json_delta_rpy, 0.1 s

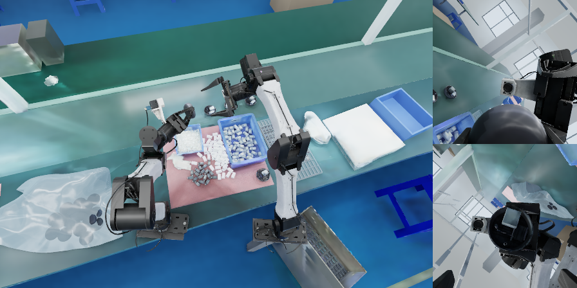R 372 77 294, -19 91 -36, -63 -40 -67, 91. L 355 150 257, 77 -62 15, -44 -36 82, 59. Camera -151 32 940, 48 1 -88, 7 -100 2

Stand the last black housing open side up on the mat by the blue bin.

{"left": {"position": {"x": 0.1, "y": 0.1, "z": -0.7}, "rotation": {"roll": 0.0, "pitch": 0.1, "yaw": 0.2}, "grip": 0.51}}
